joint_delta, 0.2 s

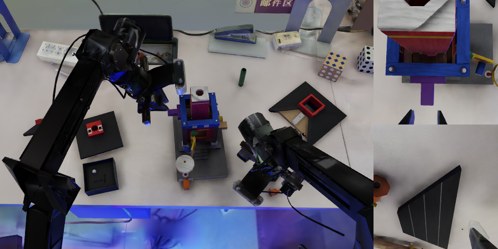R joints 27 102 66 -49 14 -112, 318 -201 40, 18 -18 -97, 69 73 -1, 84. L joints -22 131 141 -84 25 62, 429 56 184, 5 -49 -87, -100 -7 -2, 22. Camera 0 -2 862, 48 1 -88, -1 -100 -1

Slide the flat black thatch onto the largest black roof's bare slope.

R495510490526499496501 L500500500500500500499
